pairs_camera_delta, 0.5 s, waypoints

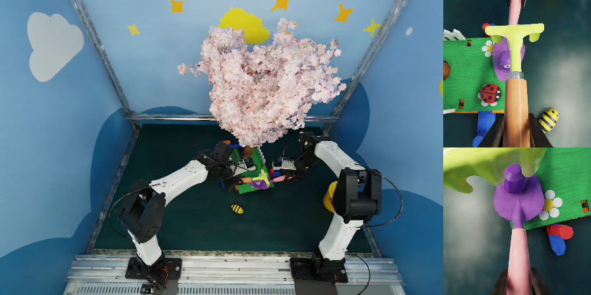R 288 135 900, -41 60 69, 3 -75 67, 22. L 80 138 838, 64 38 67, 22 74 -63, 22. Camera 870, 1 -64 -77

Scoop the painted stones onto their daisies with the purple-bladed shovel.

R: position x=+3 y=-3 z=+2 rotation rx=+0.4 ry=+0.9 rz=-0.8 grip=-22 | L: position x=+10 y=+15 z=+29 rotation rx=+0.0 ry=-2.5 rz=-0.5 grip=-22
